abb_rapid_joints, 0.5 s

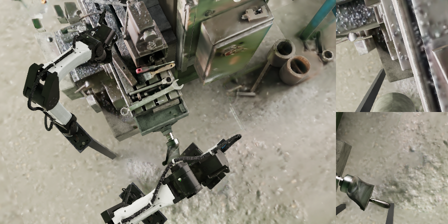R joints -13 78 98 -84 -7 -11, 276 -276 305, 46 1 -89, 0 -100 -2, 94. L joints 14 95 67 -51 -14 -36, 309 352 89, 11 28 -95, 79 -61 -8, 32. Camera 122 -257 1290, 18 18 -97, 71 -70 0
T_ROB_R: MoveAbsJ [-13.5,77.6,97.8,-84.0,-6.8,-11.4], vmax, fine, tool0;
T_ROB_R: g_MoveTo 94.0;
T_ROB_L: MoveAbsJ [14.4,94.8,66.6,-51.3,-13.9,-36.0], vmax, fine, tool0;
T_ROB_L: g_MoveTo 32.1;

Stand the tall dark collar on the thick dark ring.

T_ROB_L: MoveAbsJ [23.9,103.8,78.6,-48.0,-6.4,-19.3], vmax, fine, tool0;
T_ROB_L: g_MoveTo 21.2;
